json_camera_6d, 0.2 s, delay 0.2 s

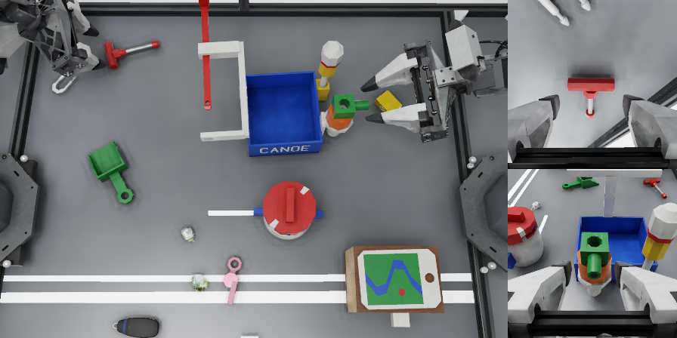R 186 -106 738, -92 17 34, -8 -96 28, 45. L -300 -230 881, 45 12 88, -30 -91 28, 64. Camera 821, -1 -29 -96
{"right": {"position": [0.186, -0.106, 0.738], "rotation": [-0.373, -0.234, -0.898, -0.077, -0.957, 0.281], "gripper": 0.045}, "left": {"position": [-0.300, -0.230, 0.881], "rotation": [-0.839, 0.396, 0.373, -0.304, -0.910, 0.282], "gripper": 0.064}}

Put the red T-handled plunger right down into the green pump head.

{"right": {"position": [0.186, -0.106, 0.738], "rotation": [-0.373, -0.232, -0.898, -0.077, -0.957, 0.279], "gripper": 0.046}, "left": {"position": [-0.293, -0.228, 0.892], "rotation": [-0.840, 0.394, 0.374, -0.302, -0.911, 0.282], "gripper": 0.065}}
